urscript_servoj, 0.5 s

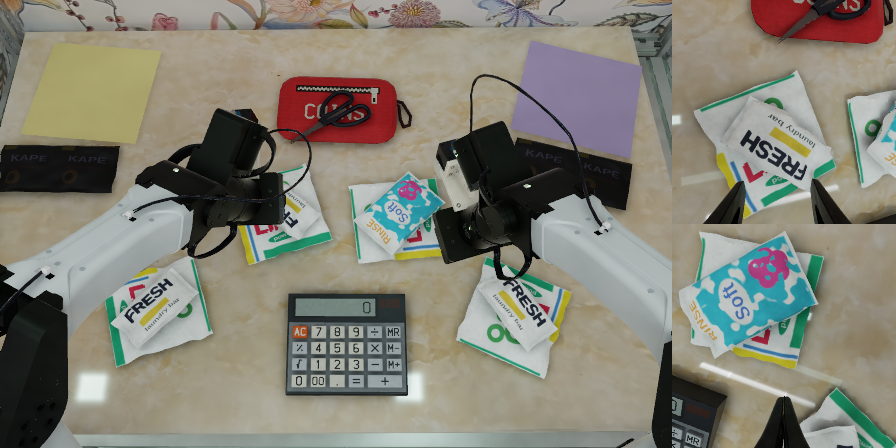R joints 22 97 66 -40 -3 5, 339 -157 88, 28 17 -94, 31 -95 -8, 0. L joints -27 104 71 -28 1 -25, 392 108 92, 43 -23 -87, -8 -97 22, 44. Camera -8 1 864, 42 1 -91, 0 -100 -1
servoj([0.3883, 1.6904, 1.1455, -0.6998, -0.0459, 0.0855]) # right
rq_move(255) # right
servoj([-0.4652, 1.8150, 1.2320, -0.4858, 0.0184, -0.4405]) # left
rq_move(131) # left

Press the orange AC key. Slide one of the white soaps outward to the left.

servoj([0.6267, 1.6055, 1.0483, -0.5341, -0.0379, 0.0675]) # right
servoj([-0.4819, 1.5894, 1.0885, -0.7702, -0.0588, -0.7940]) # left
rq_move(135) # left
